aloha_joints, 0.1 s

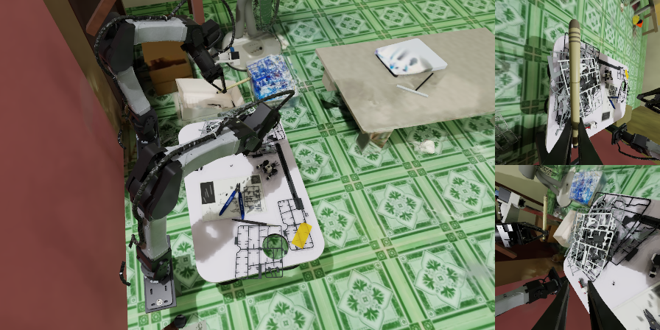R joints 33 105 85 -36 -39 19, 323 85 432, 1 76 -65, 45 -58 -68, 27. L joints 29 87 64 -58 41 13, 302 292 403, 42 -52 -75, 8 -80 60, 9. Camera 199 -537 1223, 12 52 -85, 98 -22 0
[0.509, 1.515, 1.109, -1.014, 0.715, 0.224, 0.10, 0.569, 1.836, 1.475, -0.628, -0.688, 0.323, 0.29]

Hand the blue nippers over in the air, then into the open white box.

[0.580, 1.617, 1.197, -1.118, 0.555, 0.395, 0.04, 0.536, 1.833, 1.510, -0.788, -0.678, 0.097, 0.28]
